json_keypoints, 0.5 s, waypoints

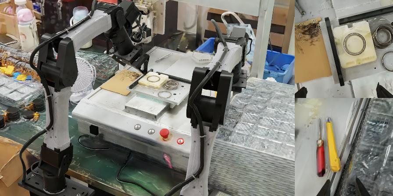R 470 -124 223, 46 18 -87, 36 -93 0, 33. L 402 188 261, 43 -10 -90, -22 -97 1, 92. Camera -733 -535 955, 74 43 -52, 51 -86 0
{"right": {"points": [415.2, -145.1, 327.2, 461.1, -99.4, 222.8, 479.9, -148.8, 222.8]}, "left": {"points": [350.7, 200.6, 368.6, 389.6, 133.6, 261.2, 414.6, 242.6, 260.6]}}

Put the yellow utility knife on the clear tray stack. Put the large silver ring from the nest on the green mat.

{"right": {"points": [448.1, -112.6, 312.0, 494.0, -62.2, 209.9, 516.2, -109.4, 209.9]}, "left": {"points": [380.7, 180.8, 356.0, 420.8, 112.6, 249.9, 449.4, 220.7, 250.1]}}
